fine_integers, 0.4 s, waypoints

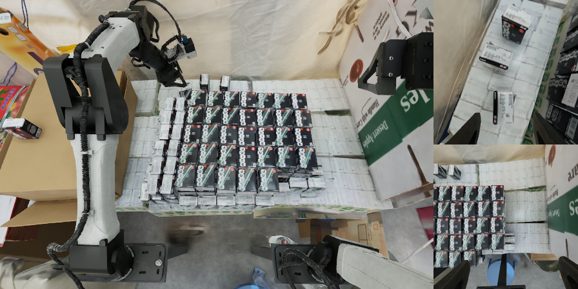R 275 -278 392, 46 -1 -89, -2 -100 0, 94. L 545 132 121, 17 -51 -85, -94 -33 1, 56. Camera 44 3 642, 43 1 -90, 1 -100 -1
27523,-27831,39169,30506,-291,7448,9400,54507,13234,12100,22389,-15750,6355,5632

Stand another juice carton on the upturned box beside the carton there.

27514,-27815,39179,30518,-311,7456,9400,54566,13640,5493,22758,-15888,5833,5694
